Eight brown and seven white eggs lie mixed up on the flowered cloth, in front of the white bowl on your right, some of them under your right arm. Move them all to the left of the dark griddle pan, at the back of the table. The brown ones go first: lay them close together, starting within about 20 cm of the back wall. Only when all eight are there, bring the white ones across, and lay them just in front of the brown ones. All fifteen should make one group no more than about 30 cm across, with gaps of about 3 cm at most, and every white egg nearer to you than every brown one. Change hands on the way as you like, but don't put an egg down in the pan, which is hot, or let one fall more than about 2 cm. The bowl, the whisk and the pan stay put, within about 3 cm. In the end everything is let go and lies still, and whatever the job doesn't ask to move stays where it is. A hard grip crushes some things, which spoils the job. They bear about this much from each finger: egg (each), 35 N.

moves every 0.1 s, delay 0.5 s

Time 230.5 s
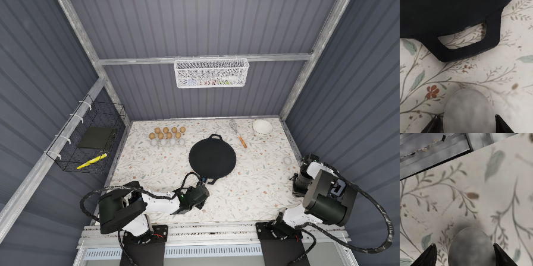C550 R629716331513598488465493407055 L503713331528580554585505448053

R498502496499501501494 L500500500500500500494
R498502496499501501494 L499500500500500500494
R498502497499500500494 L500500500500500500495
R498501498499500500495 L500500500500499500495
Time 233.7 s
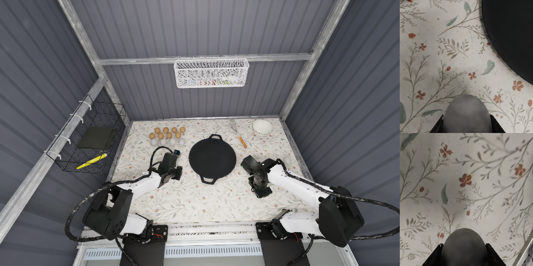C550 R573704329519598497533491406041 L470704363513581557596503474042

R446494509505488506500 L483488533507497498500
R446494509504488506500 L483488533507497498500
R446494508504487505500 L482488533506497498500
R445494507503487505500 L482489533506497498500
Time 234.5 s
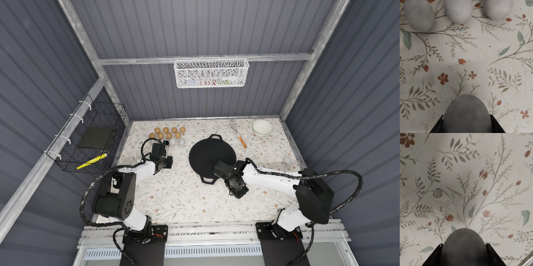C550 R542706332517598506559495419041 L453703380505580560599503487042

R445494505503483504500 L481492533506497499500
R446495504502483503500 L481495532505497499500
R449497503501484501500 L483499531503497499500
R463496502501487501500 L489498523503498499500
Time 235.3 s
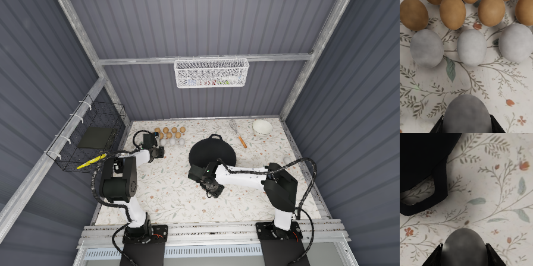C550 R514707333513599511578497437041 L439704395499579561600503498042

R484503498500493500500 L498504510
R487502499500495501500 L499500511
R489502500500497501500 L499498512503500499500
R489503501500497501500 L499497513503500499500
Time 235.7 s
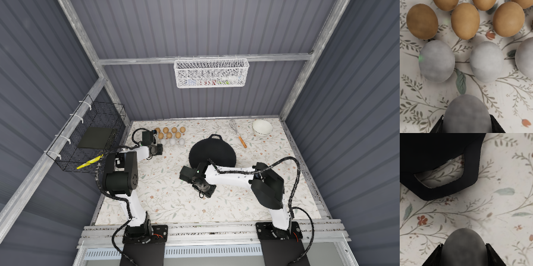C550 R505709334513598511583495445041 L435706401497579561600503501042

R488503501500497501500 L499498512503500499500
R487503501500497502500 L500499510503500499500
R487501501501497502500 L500500508
R488499501501498503500 L501498508503500499500
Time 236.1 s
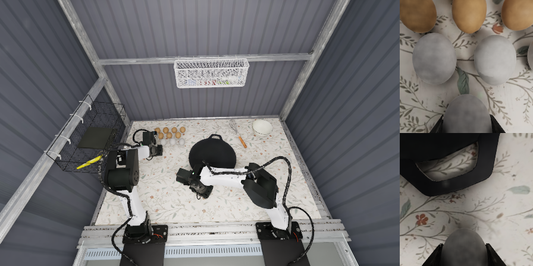C550 R502713333516598510586491450041 L434710402497581558600503502042

R488499501501498503500 L501495508504500499500
R488499501501498503500 L501496508504500499500
R488499501501498503500 L501496508504500499500
R488499501501498503500 L501496508504500499500
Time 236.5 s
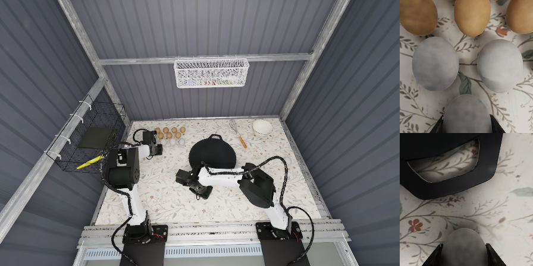C550 R502716333519598509586488450041 L433712403497582558600503502042

R489499500501498503500 L501496507503500499500
R491499500501498503500 L501496505
R493499500 L501496504
R495499501 L500496503
R497499501 L500497502
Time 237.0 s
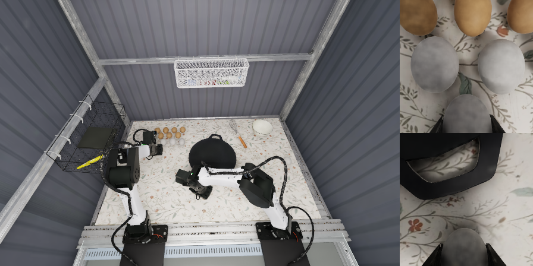C550 R502716333519598509586488450041 L433712404497581558600503502042

R498499500
hold
hold
R502499500
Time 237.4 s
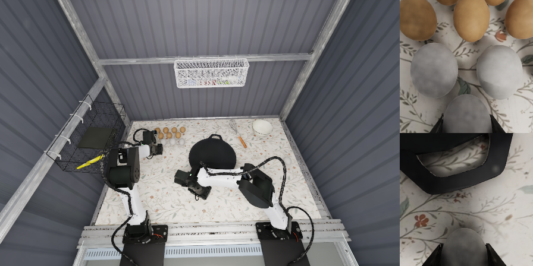C550 R500716333517598510587490452041 L433712405497580560600502502042

R502499500
R502499499
R502499499
hold
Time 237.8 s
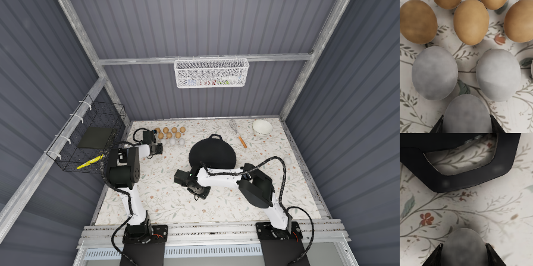C550 R499716334516598511587491452041 L433711406497580560600502502042

hold
R501499500500500500514 L500500499500500501514
R500499500500500500514 L500500499500500501509
R500499500500500500509
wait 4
R500488499 L500494495
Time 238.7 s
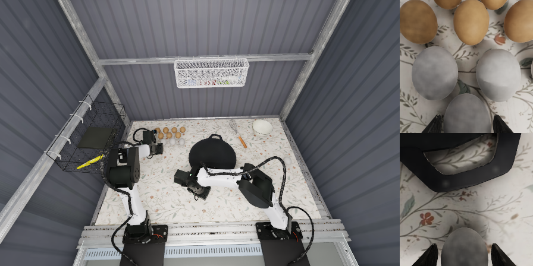C550 R499716334516598511587491452054 L433711406497580560600502502053

R499477497 L501488490
R500465495 L501480484
R503457494500498499500 L501475477
R518460497500497498500 L503476472499502499500
R531463502500496498500 L505481468498504499500
R543475508500495498500 L510489465497506499500
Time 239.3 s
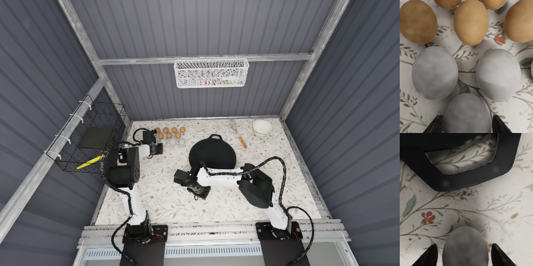C550 R498715334516598511587491452054 L433711406497580560600502502051

R550488512500495497500 L514494464497507498500
R553498516500495496500 L518498464497507498500
R548501517501494497500 L522501465498508498500
R544500518502493499500 L525503467498508498500
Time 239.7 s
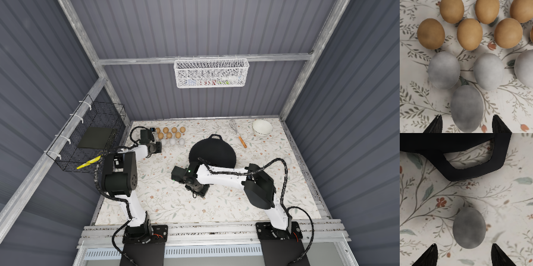C550 R497705333514598511589492454054 L433701402497577564600502502051

R542499519503492500500 L529504468499509498500
R542499520504492500500 L529504471499509497500
R542500520504492500500 L528503472500508497500
R542501520504492500500 L527502473501508497500
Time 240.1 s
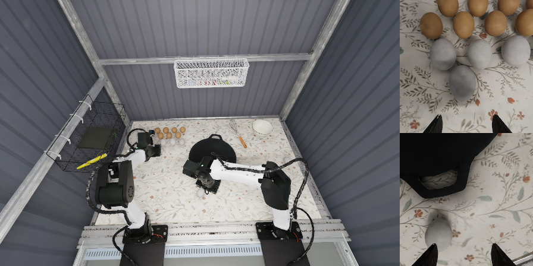C550 R512701335517598510590488458054 L435697393500577564600501499051

R542501521504492499500 L527502473502507497500
R542501521504492499500 L527502474502507497500
R542502520504491499500 L526502475502507497500
R543502519504491499500 L526502475501506497504
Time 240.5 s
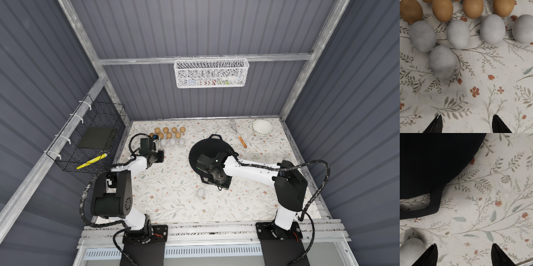C550 R525700339517598510592488463054 L443697384505577564600500492051

R543502519504491499500 L525503474501506496500
R542502519504491499500 L525503473501506496500
R542503518503491499500 L523504473501505497500
R541503517503491499500 L524504473501505497500
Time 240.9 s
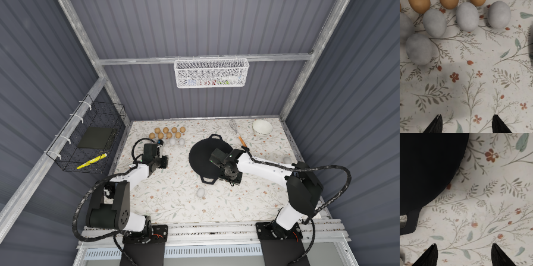C550 R538701344517598512594488468054 L450697376511576564599499484051

R541503517503490499500 L523504474501505497500
R540503516503490500500 L522505474500505497500
R539503516503490500500 L520505475500504498500
R538503516503490500500 L520505474500504498500
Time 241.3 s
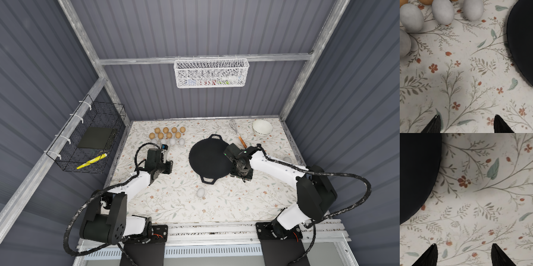C550 R551701349516598514595488473054 L458697368517574565597497477054

R538503517503489500500 L519506473500504499500
R538504517503489501500 L518507473500503499500
R538504516503489501500 L518507474499503499500
R537504516503489501500 L517508474499503499500
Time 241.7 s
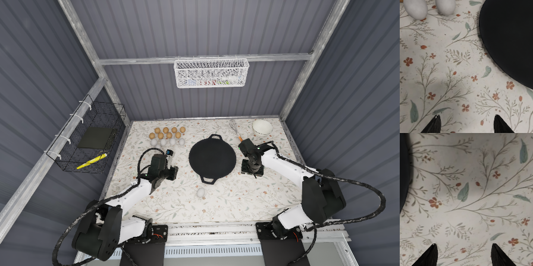C550 R565701354517597515596487477054 L466696360525572565595495469054

R537505516503489500500 L516508474499502499500
R537505518503489500500 L515510473499502499500
R537505520503490500500 L515510473499502499500
R538503522504490500500 L514510474499502500500
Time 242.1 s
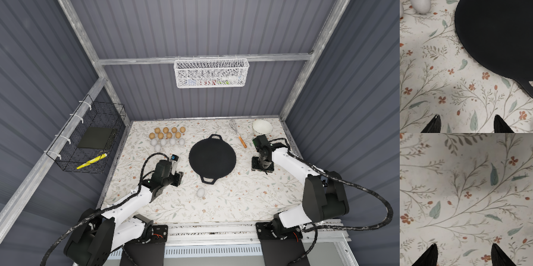C550 R579701359516597516598487483054 L474695353531570565592493462054

R538500525505490500500 L514508475499502500500
R539499526506490500500 L514508476499501500500
R539499526506490500500 L513509476499501500500
R539500525505490500500 L512511476499501500500
